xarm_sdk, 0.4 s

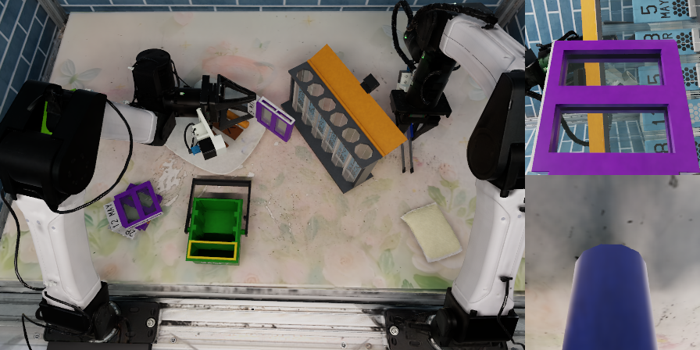R 383 -280 46, -29 1 -96, -2 -100 -1, 25. L 405 51 115, 0 -100 -7, 4 7 -100, 60. Camera 14 -2 709, 38 3 -93, 3 -100 -3
right.set_servo_cartesian([383.1, -280.1, 45.6, -179.5, 17.1, -1.2])
right.set_gripper_position(234)
left.set_servo_cartesian([404.6, 51.3, 115.2, -93.8, 2.1, 179.9])
left.set_gripper_position(552)

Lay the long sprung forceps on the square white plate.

right.set_servo_cartesian([348.6, -291.8, 100.6, -177.8, 8.0, 0.9])
right.set_gripper_position(221)
left.set_servo_cartesian([404.7, 51.3, 115.4, -93.8, 2.2, 179.9])
left.set_gripper_position(175)
